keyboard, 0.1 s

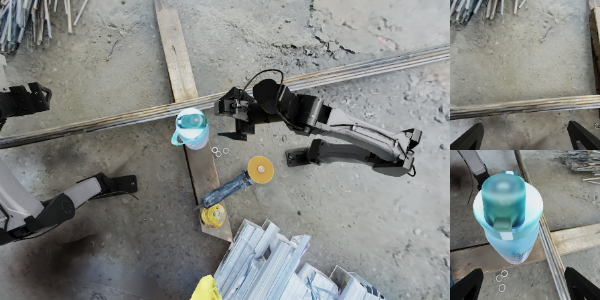R 21 666 144, -83 56 0, -1 -2 100, 91. L -485 633 190, -7 87 48, 98 -2 17, 92. Camera 972, 5 100 8, 100 -5 0

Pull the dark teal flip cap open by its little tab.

R> d1 s3 e2
